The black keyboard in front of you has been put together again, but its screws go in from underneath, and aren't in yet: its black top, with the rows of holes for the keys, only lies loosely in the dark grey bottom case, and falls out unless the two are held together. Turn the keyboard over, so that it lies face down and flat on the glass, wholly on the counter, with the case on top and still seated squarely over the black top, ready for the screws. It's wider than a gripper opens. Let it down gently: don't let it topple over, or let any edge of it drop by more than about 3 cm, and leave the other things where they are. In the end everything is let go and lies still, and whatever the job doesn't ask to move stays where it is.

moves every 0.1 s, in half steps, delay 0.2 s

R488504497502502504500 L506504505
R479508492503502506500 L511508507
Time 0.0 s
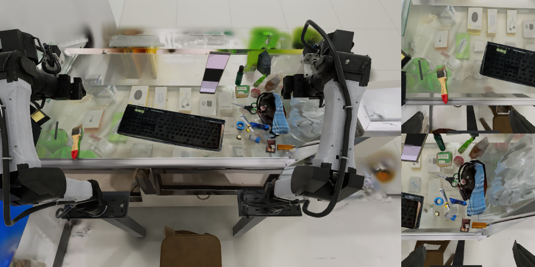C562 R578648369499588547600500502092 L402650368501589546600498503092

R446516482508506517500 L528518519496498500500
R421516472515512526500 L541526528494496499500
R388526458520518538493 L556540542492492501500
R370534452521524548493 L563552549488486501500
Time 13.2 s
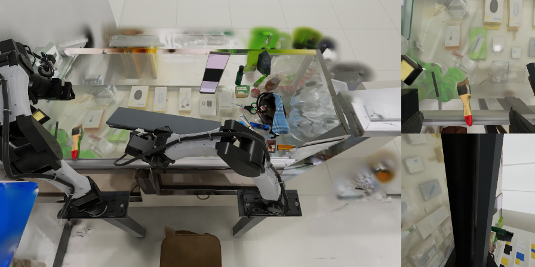C562 R470704365503548587509413548021 L379674384500593536600500501092

R495504506530500487490
R498484504521502494490
R500480502517504496490
R502478500513504495490
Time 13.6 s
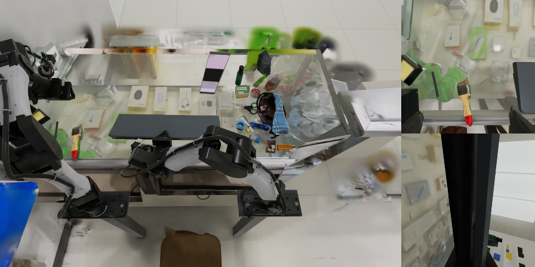C562 R468711367503537593501407537021 L379674384500593536600500501092

R502478500513504495490
R502478500513504495490
R502478500513504495490
R502476500512504497490
R502476502512504499490
R502478502510504499490
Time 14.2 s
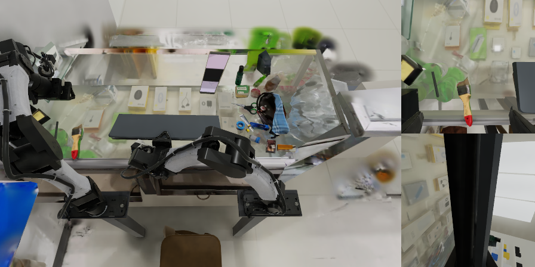C562 R468711366503536593499407536021 L379674384500593536600500501092

R502482504508504503490
R502484504506504505490
R502486504504504504490
R500488502503504506490
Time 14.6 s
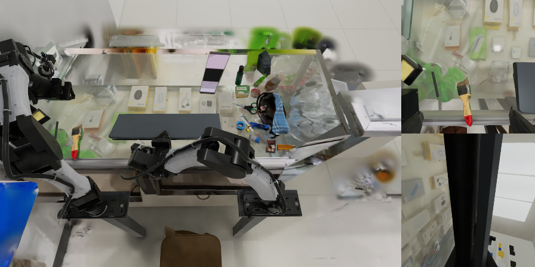C562 R469710366504533594496406533021 L379674384500593536600500501092

R498490502501502506490
R498492502501502506490
R496492502501502506490
R496492502501502506490
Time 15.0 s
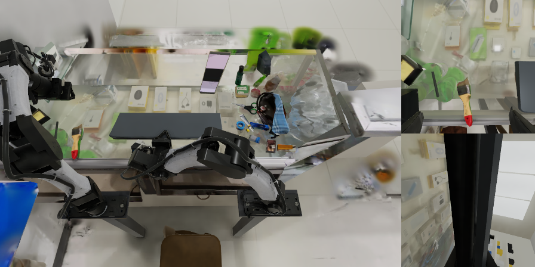C562 R469710366505532595496405532021 L379674384500593536600500501092

R496492502
R496494502
R496496502
R498496502
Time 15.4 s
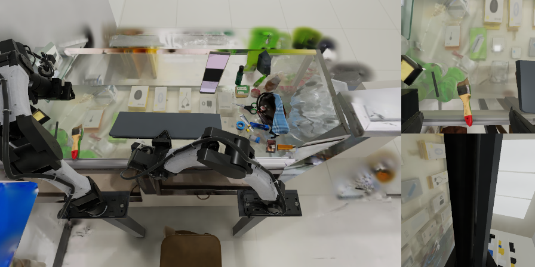C562 R469709366505532595499405532021 L379674384500593536600500501092

hold
hold
hold
R500504500
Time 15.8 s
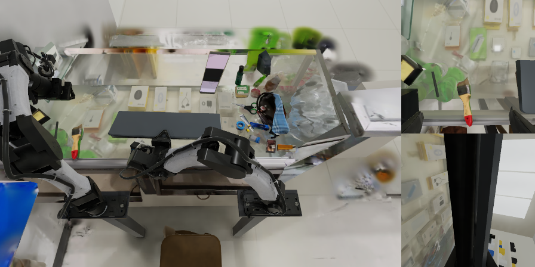C562 R469709367505532595499405532021 L379674384500593536600500501092

R500506500500498500490
R500516500500496500490
R502526500498494498490
R510542497497494490490
R519556496496494483490
R519562496492494483514
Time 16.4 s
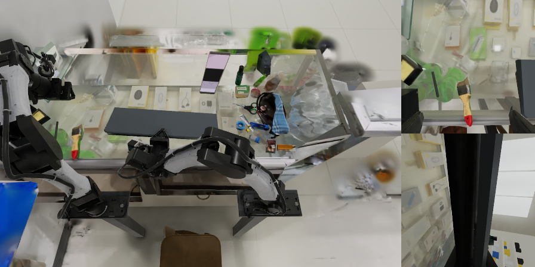C562 R466708367502530595506405530021 L379674384500593536600500501092

R519566496488494481500
R517566496482494482508
R515574493476494483500
R509572495473494489500
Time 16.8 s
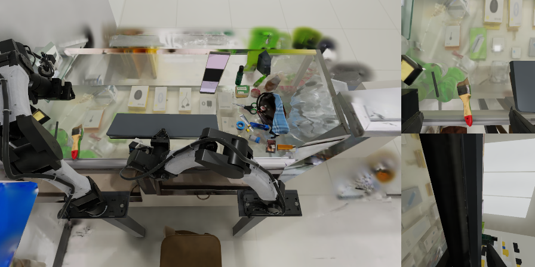C562 R467710367503530595502404530033 L379674384500593536600500501092

R498564496474494497500
R496554496472494501500
R497552492470492501500
R496550479462492500508
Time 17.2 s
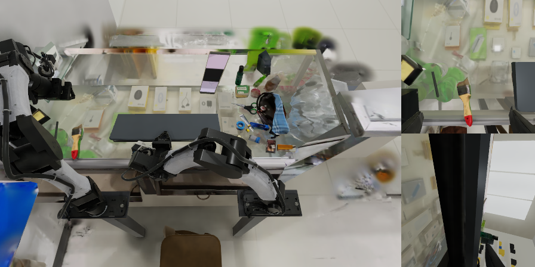C562 R469713366505534594497406534031 L379674384500593536600500501092

R497544470456494501508
R494536463457494508507
R490530457463496512500
R491524453469496513500
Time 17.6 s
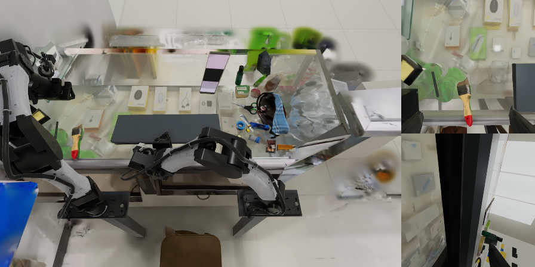C562 R470716364507545589492411545041 L379674384500593536600500501092

R487518448472496513500
R487514446477496512500
R487510446479496512500
R492506443479496510500
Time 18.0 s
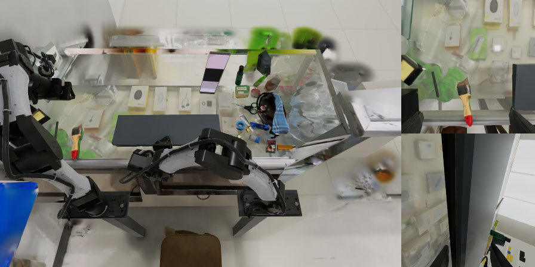C562 R470717359507550586493414550042 L379674384500593536600500501092

R498504439479496508500
R498480441479498508510
R498456445481498508510
R495456455481500510507
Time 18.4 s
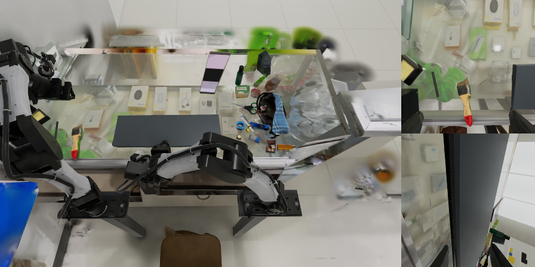C562 R469713353506551586493414551047 L379674384500593536600500501092

R496468463481500510500
R501500474481500506500
R504522478482498502500
R506530479480498500500
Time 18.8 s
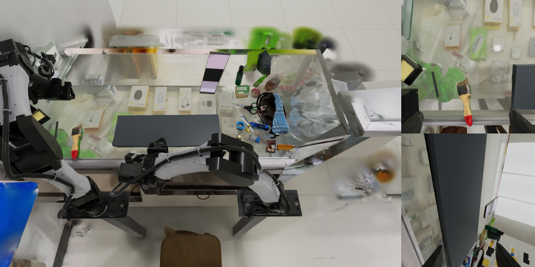C562 R468702349504551586498414551054 L379674384500593536600500501092

R508530479480498498500
R508530479480498498500
R506530479480498498500
R506530481480498498500
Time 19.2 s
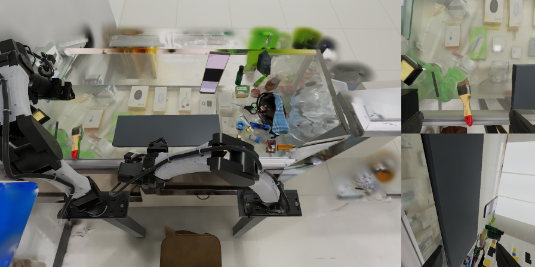C562 R468702349504551586498414551054 L379674384500593536600500501092

R506528483482498498500
R505524486486498499500
R507520491490498497500
R507516493494498497500
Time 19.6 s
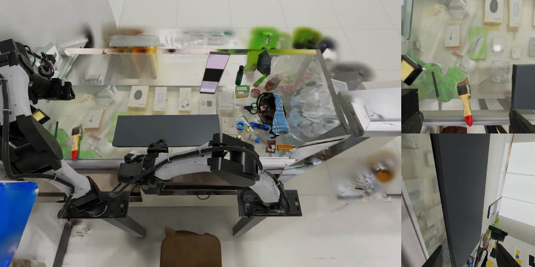C562 R468703348503556583498417556054 L379674384500593536600500501092

R504510496
R502504498
hold
hold
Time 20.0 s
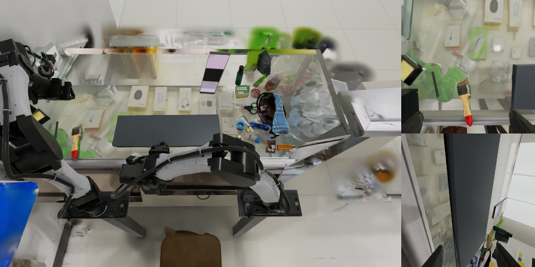C562 R469705347503558581497419558054 L379674384500593536600500501092

hold
hold
hold
hold
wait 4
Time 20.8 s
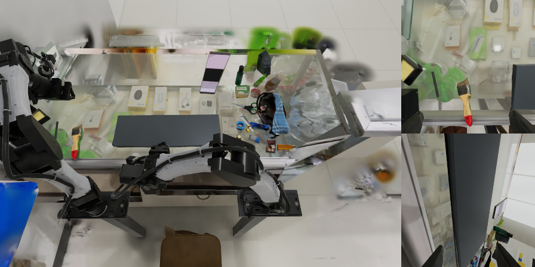C562 R469706347503558581497419558054 L379674384500593536600500501092

hold
hold
hold
hold
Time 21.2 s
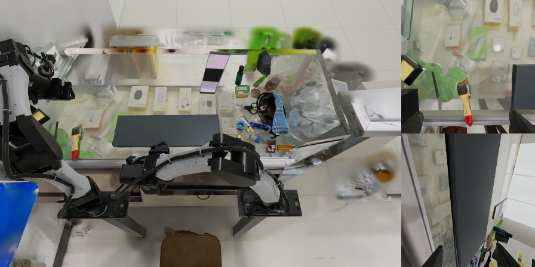C562 R469705347503558581496419558054 L379674384500593536600500501092

done
